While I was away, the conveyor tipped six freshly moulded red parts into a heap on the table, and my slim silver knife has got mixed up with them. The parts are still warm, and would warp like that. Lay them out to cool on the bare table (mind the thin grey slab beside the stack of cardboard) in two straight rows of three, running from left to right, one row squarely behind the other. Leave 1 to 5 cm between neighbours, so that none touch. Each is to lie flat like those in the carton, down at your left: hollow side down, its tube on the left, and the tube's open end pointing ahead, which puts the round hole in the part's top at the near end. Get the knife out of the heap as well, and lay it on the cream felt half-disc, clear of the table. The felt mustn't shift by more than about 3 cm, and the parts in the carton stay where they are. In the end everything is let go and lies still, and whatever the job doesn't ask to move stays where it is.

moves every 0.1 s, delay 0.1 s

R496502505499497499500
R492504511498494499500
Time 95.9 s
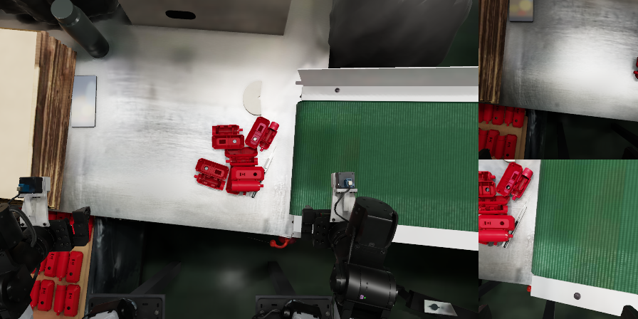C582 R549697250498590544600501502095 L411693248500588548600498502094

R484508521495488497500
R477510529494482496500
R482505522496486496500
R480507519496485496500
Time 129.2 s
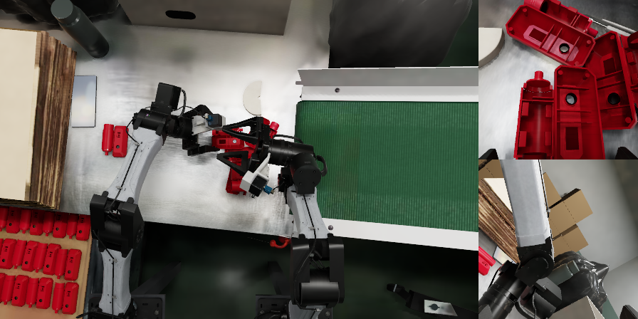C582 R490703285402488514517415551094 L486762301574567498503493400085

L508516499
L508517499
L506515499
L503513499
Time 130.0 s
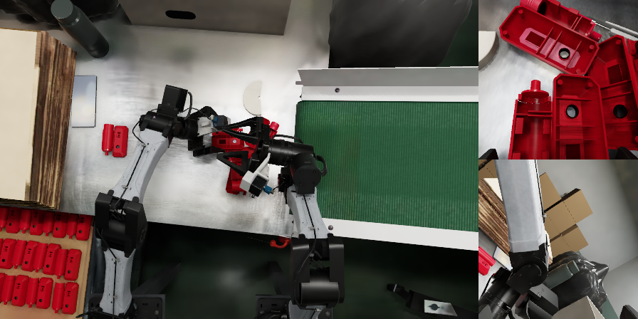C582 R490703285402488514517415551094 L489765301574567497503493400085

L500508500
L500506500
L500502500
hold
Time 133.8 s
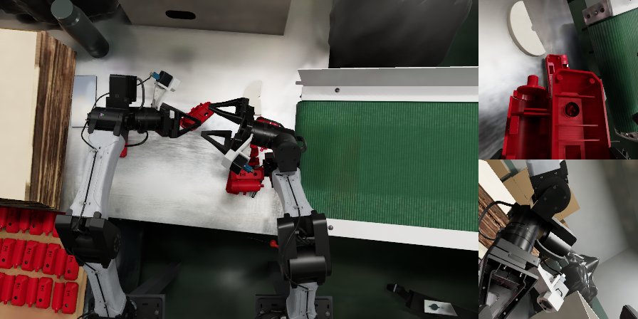C582 R479709300404481522527415545094 L470734306586550511551421466071

R482508516502504502500 L485455502485483490490
R486505511501503501500 L484455501485483490490
R490503506 L484455500485483489490
R493501502 L484456500484484489490
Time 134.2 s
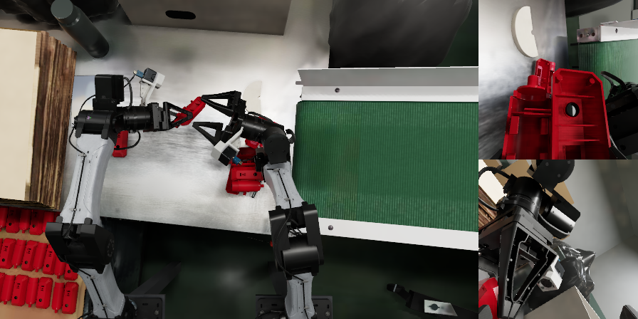C582 R476711305405480525530415544094 L467729306587546515548413489071

R493501500 L484456500484484489490
R493501499 L484456499485485489490
R493501498 L484456497484485489490
R493501498 L483455496484485489490
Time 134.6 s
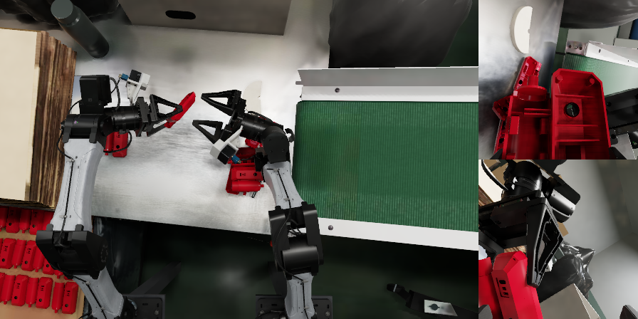C582 R476711305406480527530415543094 L462723306589541520539409516071

R494501498 L484456496485486489490
R496502499 L486459496487488490490
R499502500 L488464496490490491490
L490467496493492493490
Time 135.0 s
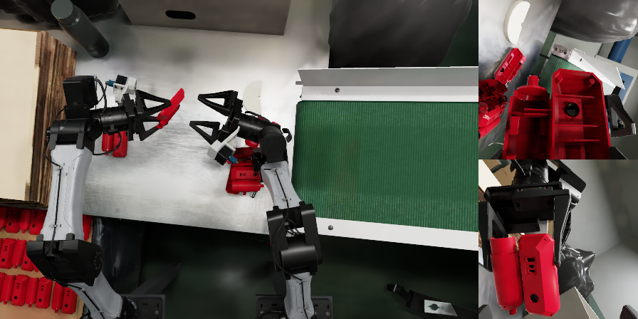C582 R474711305405480525530415543094 L458715305590536524524412541071

L491470495495493494490
L491470496496494495490
L491469495497494495490
L492471496500495496490
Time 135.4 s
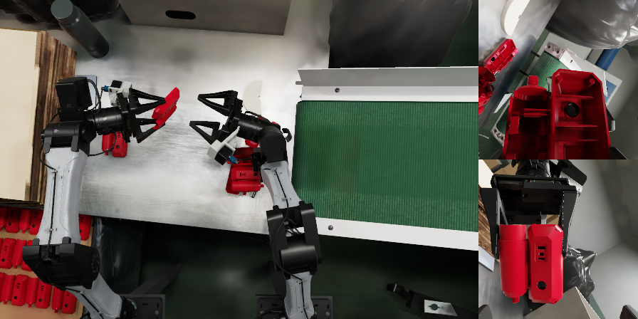C582 R474711305405480525530415543094 L456713305591534525516417553071

L493471495500495497490
L493471495501496497490
L494473496502497498490
L494475496504497499490
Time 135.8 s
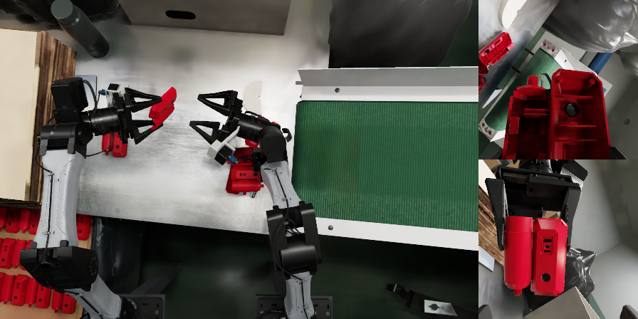C582 R474711305405480525530415543094 L455711304591532526512419558071

L495477496506498500490
L496477496507498500490
L496477497507499500490
L496478497507499500490
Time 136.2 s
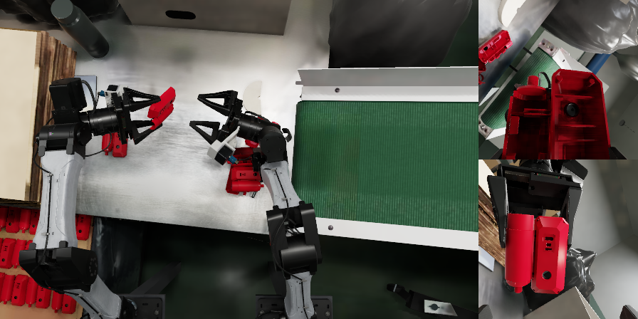C582 R474711305405480525530415543094 L455711304591532527510420560071

L496479498507499500490
L498485499506499501490
L499493499503500500490
L500502500
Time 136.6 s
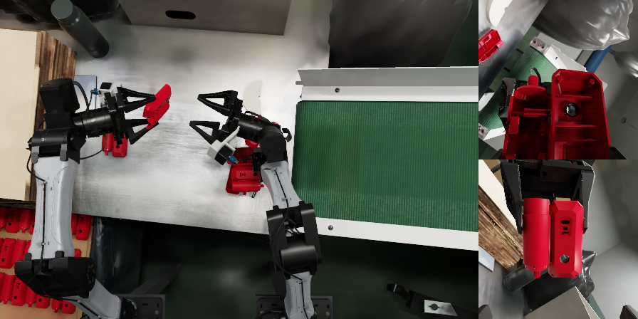C582 R474711305405480525530415543094 L454703303591530530510416553071

L500508501
L500508501
L500508501
L500507501
L500507501
L500506501
L500506501
L500505502
L500505502
L500504501
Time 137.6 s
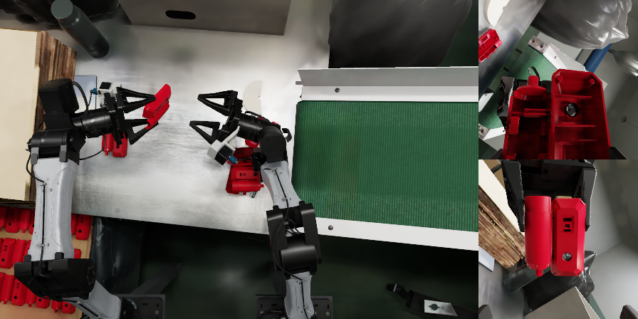C582 R474711305405480525530415543094 L454704303591530530510416554071

hold
hold
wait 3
L500498500
L500498500
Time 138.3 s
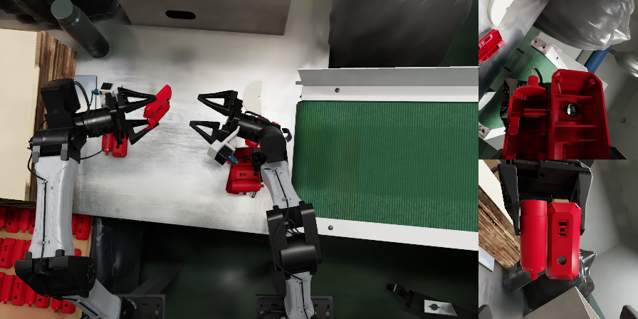C582 R474711305405480525530415543094 L454706303591530529510417555071

L500498500
hold
L500498500
R490498502500499501500
R479497504
R467497506500497501500
R462498506498497501500
R467500507
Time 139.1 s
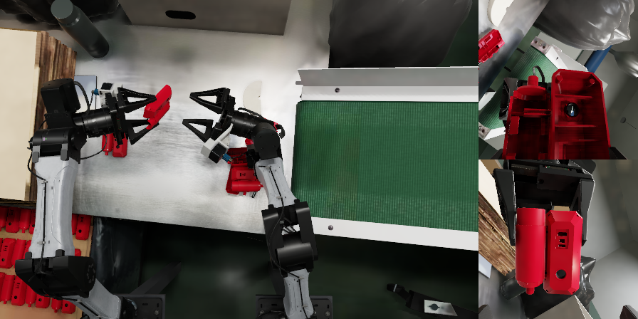C582 R468709306405478521529414542094 L454706303591530529510417555071

R475501509496502500500
R481501510497503500500
R484500511497503500500
R485501509498503500500
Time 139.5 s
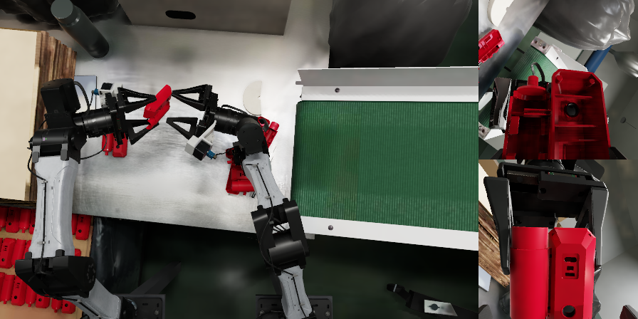C582 R459708307404478519528414543094 L454706303591530529510417555071

R486503508497503500500
R487503507498503500500
R488502506498502500500
R489501506
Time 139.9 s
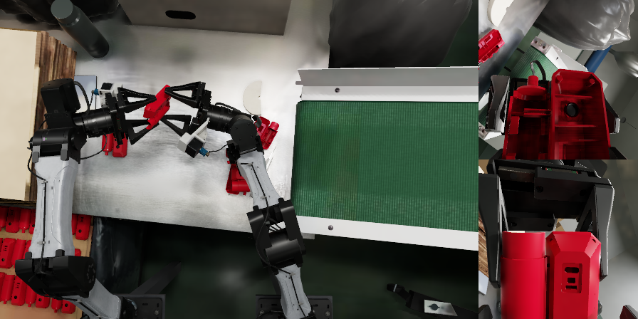C582 R456708308404479520528415544094 L454706303591530529510417555071

R489501505
R491501504
R493502504
R495503503
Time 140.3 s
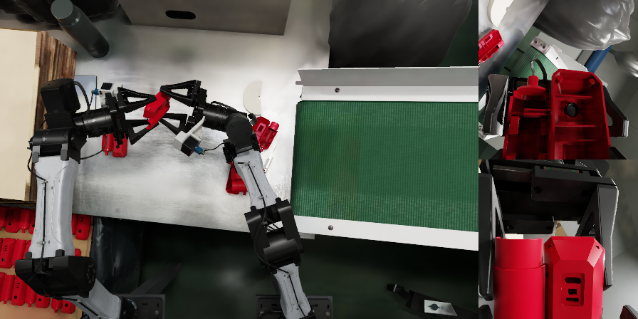C582 R454707308404479520528415544094 L454705303591530529510417555071

R497503504
R497503503
R497503503
R497502502
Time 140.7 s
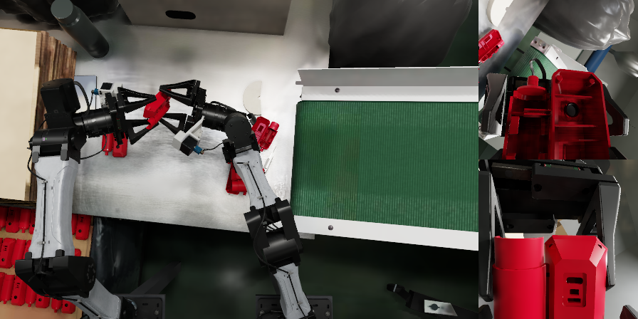C582 R453708309405479521529415545094 L454705303591530529510417555071

R498501501
hold
hold
hold
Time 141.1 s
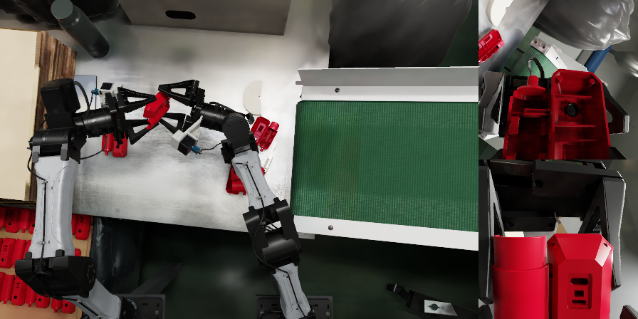C582 R453708309405479522529415545094 L454705303591530529510417555071

hold
R500500500500500500467
R500500500500500500467
R500500500500500500483
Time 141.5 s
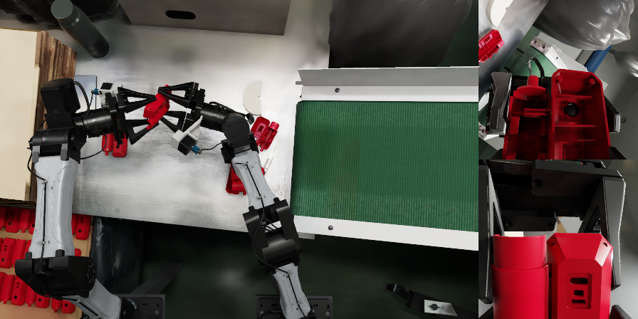C582 R453708309405479522529415545074 L454705303591530529510417555071

R500499500500500500492
R500499500500500500492
R500499500500500500492
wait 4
L500500500500500501525
L500500500500500501525
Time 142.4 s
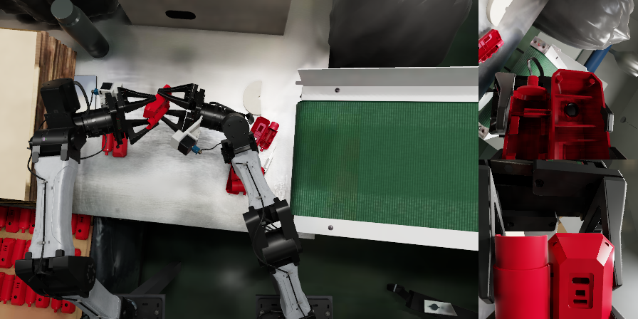C582 R453708309405479522529416545070 L454705303591530529510417555077

L500500500500500501517
L500503499
L500504499
L500504500
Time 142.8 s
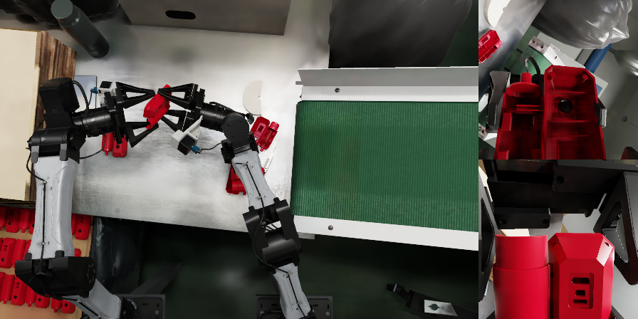C582 R453708309405479522529416546070 L454704303591530529510416554094

L500503500
L500503501
L493501499
L487499498
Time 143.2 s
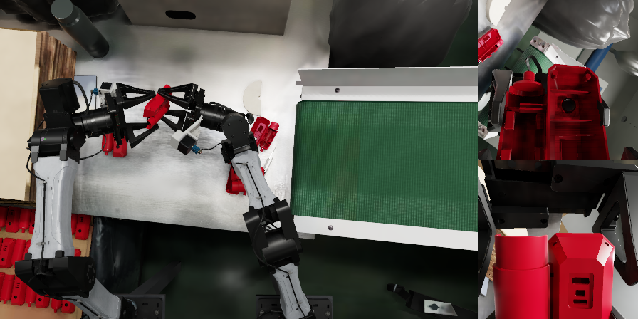C582 R453708309405479522529416546070 L454704303591530529510417554094

R506501500498501501490 L475496495
R510503500496501501490 L467495492
R507506505488502501490 L464497489
R502508509481503502490 L466502487495501498500
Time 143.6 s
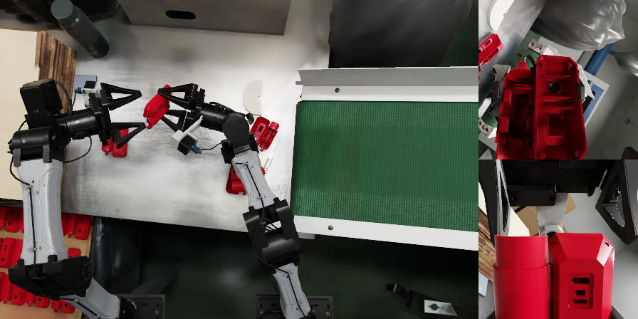C582 R453709309405479522529416547070 L444698302589532533512414550094

R497509514475504502490 L476508486493502496500
R495510517471505502490 L484510487493503496500
R492510517470505502490 L494510490493503495500
R488508516470505502490 L499509495494503495500
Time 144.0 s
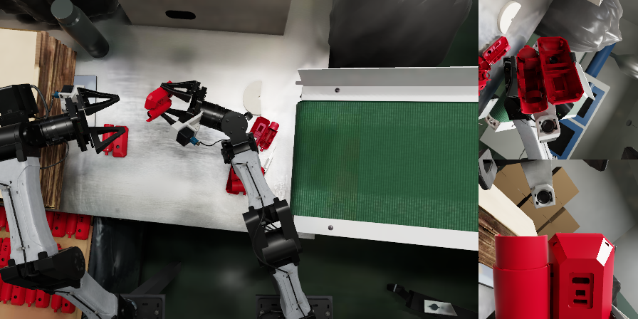C582 R453712314406484530532427561070 L437697299589533533513415551094

R487509514470506502490 L502509497495502495500
R488512513470506502490 L501508500496501495500
R490515512469507502490 L501509501496501495500
R492514512470507502490 L501509501496501495500
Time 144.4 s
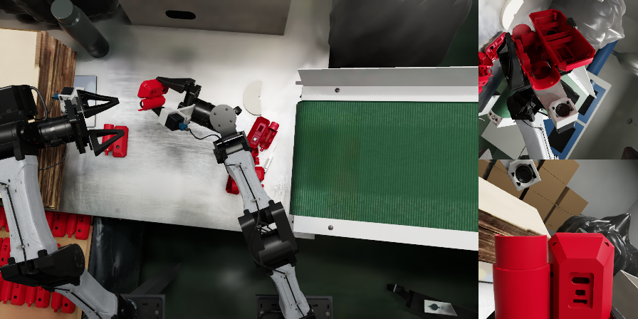C582 R448717318409494540537449577070 L437697297589532531513415551094

R492515511470508502490 L500509502496501496500
R492515509471508501490 L500509502496500497500
R492518507471508501490 L499506501497500499500
R492519505471508501490
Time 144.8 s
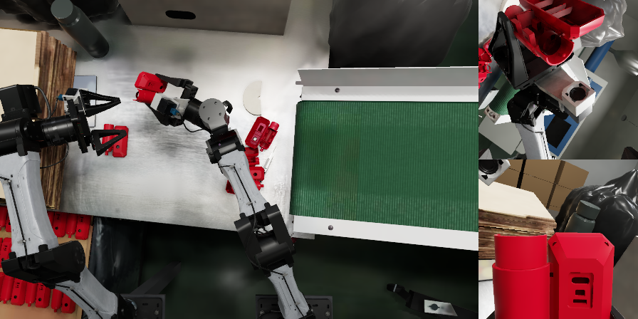C582 R445722322412506548545471585070 L437700298591531529511417555094

R493520503471509500490 L499497500
R494522502471510500490 L499497501
R495524500472510499490 L500497501
R496524498472511499490
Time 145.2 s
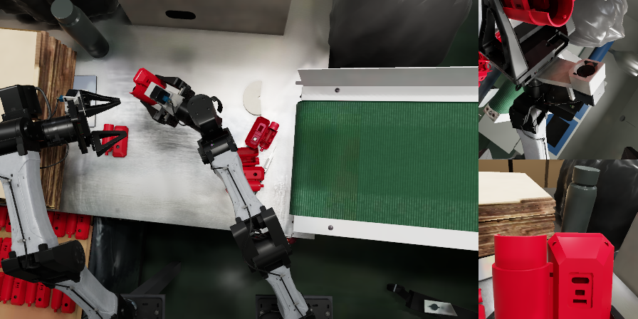C582 R443728323418521553553492585070 L437699298591530529510417555094

R497525496472512499490
R498525494473512499490
R500525492473513498490
R501525491474513498490
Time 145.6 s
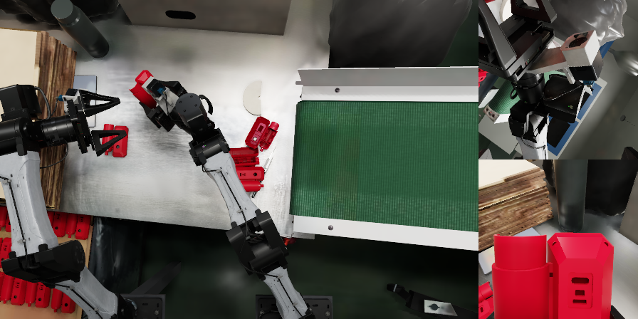C582 R442735322426537556563511577070 L437699298591530529510417554094

R503524489474514497490
R503525487475514496490
R505525484475515495490
R506526482476516495490
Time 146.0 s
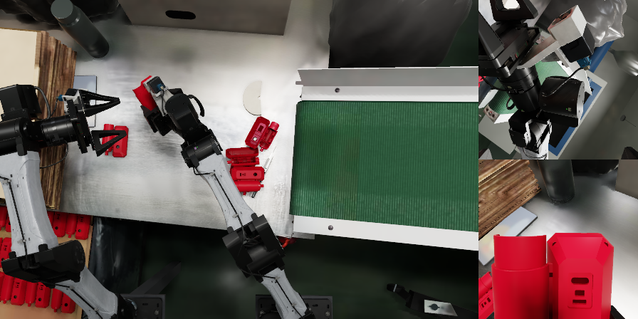C582 R443741319436553555574523563070 L437699298591530529510417554094

R509527479476516494490
R511527478476517493490
R513523477478518492490
R514522475479518491490
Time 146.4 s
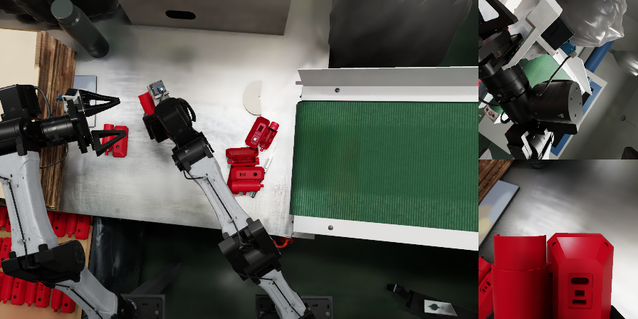C582 R445747313449569552585528545070 L437699298591530529510417554094

R517523472479519489490
R519522469479519488490
R522520468481520487490
R526521466481520486490
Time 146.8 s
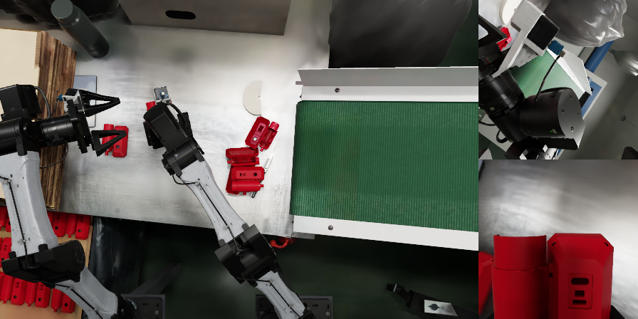C582 R449750306466582546594524525070 L437699298591530529510417554094

R529520465482520485490
R530516464484520484490
R526523472487517486490
R521530479490514488490
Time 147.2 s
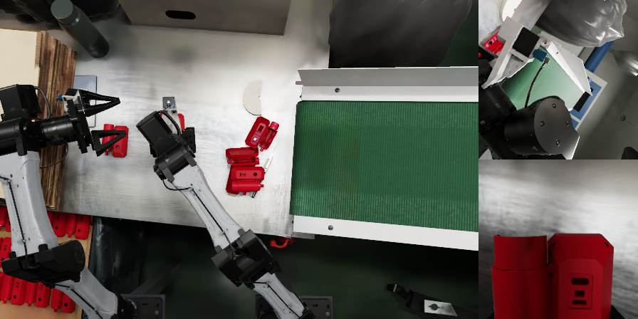C582 R456753297486591539599513506070 L437699298591530529510417554094

R516532486493510491490
R512531491495507494490
R508528493496504496490
R505526495497503498490
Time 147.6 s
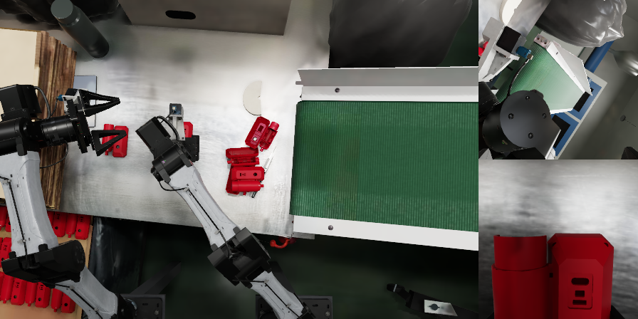C582 R459760295494593536600506499070 L437699298591530529510417554094

R503524497497502499490
R502521497498502499490
R502520497
R503520496
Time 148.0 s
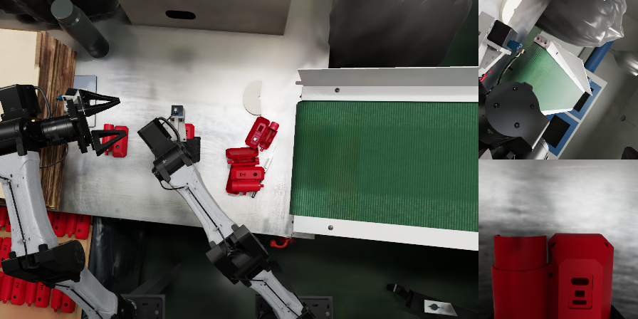C582 R459763295495593536600506498070 L437699298591530529510417554094

R503522496
R503521496
R502518496
R503516496
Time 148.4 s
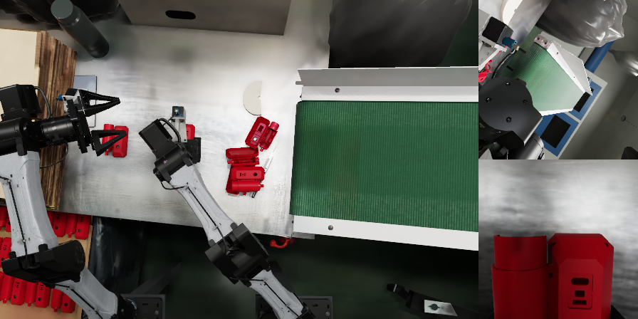C582 R459765295495593536600506498070 L437699298591531529511417554094

R503514495497501499490
R503513495497501499490
R503514495497501499490
R503514495497501499490
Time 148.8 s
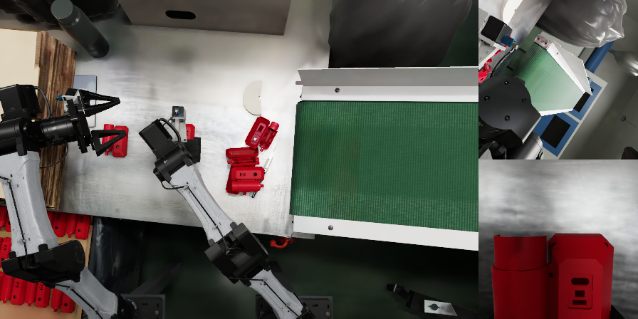C582 R459766295495593536600507498070 L437699298591531529511417554094

R503512495497501499490
R502508496
R501503498
hold
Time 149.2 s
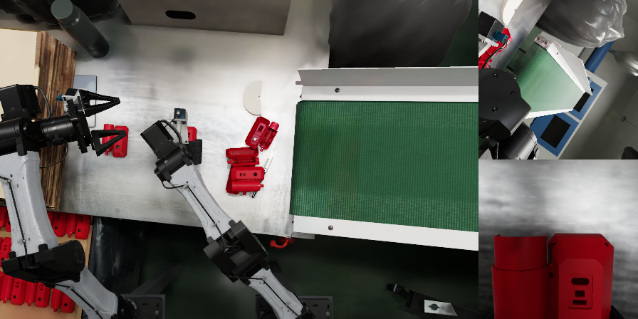C582 R460769294496594534600505497070 L437699298591531529511417554094

hold
R499498500
R499498500
R499498500
R499498500
R499498500
R499498500
R499498500
R500498500
R500498501500500500518 L506505500501502502500
R500498501500500500518 L511510501502503505500
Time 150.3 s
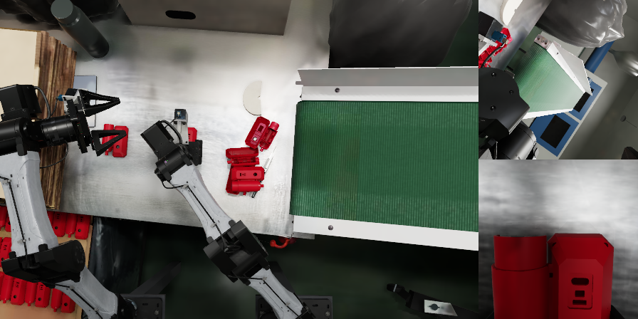C582 R460769294496594533600505497073 L437699298590531529511417554094

R500498501501500500513 L509510501502503505500
L507508500502502504500
R501489498 L503506500
R501480496 L500505500
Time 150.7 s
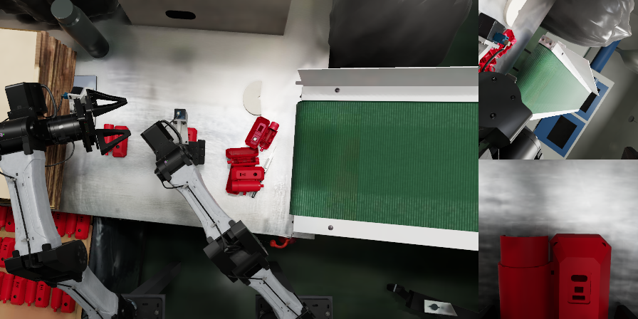C582 R460769294496594534600505497086 L440701298590534528515417553094

R504465494 L500502499
R507451492
R505449495
R511445500503500502509 L500498498
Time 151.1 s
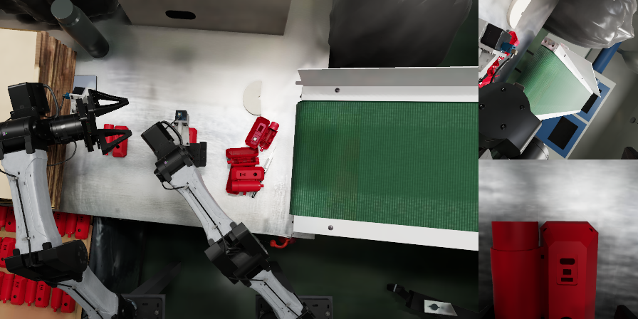C582 R462766291498595531600503497086 L440703299590535527516417554094

R520447502503500502509 L500496498
R526452501502499501505 L500496498
R533454502 L508503499503503504500
R538457502 L516509499504505508500
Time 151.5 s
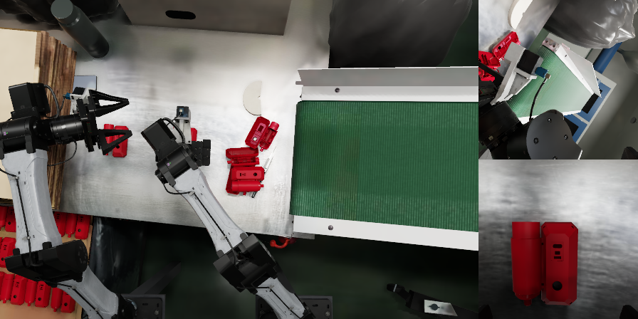C582 R465753292496594534600506496094 L440703299590535527516417553094

R540461499 L521515500505506511500
R540463496500497499500 L527519500506508513500
R539464493501497499500 L526521501507508514500
R539464491501496499500 L523520502508507515500
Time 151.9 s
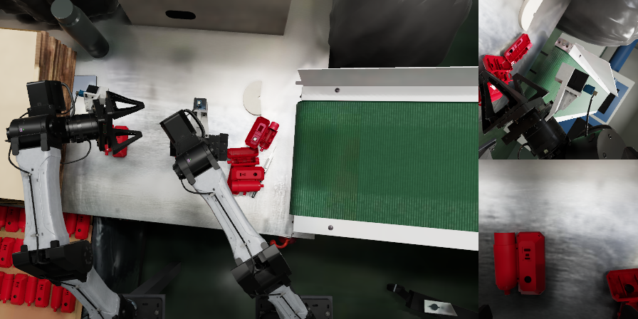C582 R478741293496594535600506495094 L448709298587544521530417548094

R526472493501496499500 L513514502506504511500
R526473493501496499500 L512514502507504511500
R529474490501497499500 L514513502508505511500
R535470488500497499500 L518516502509507513500
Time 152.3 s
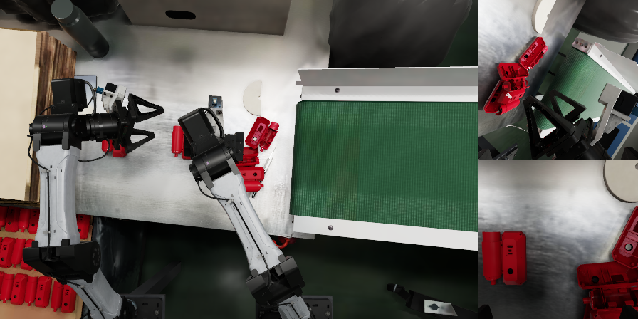C582 R486735293496593536600506496094 L453714298584552518541419543094

R540464487502498499500 L522516502510508514500
R540462486503497499500 L524517501510508514500
R539466482502496499500 L522519502510508514500
R537468480501496499500 L519519502511507514500
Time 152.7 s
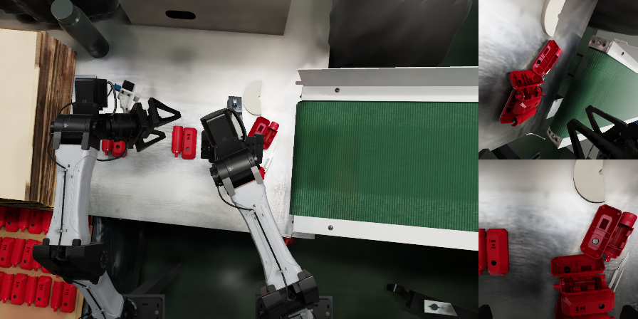C582 R499724290496592538600506496094 L462721298577562514556423531094

R537471479501496499500 L518516503512507514500
R536473478501496498500 L518516503512507514500
R536474475501496498500 L519513504513507514500
R535473473501496498500 L519512504513507514500
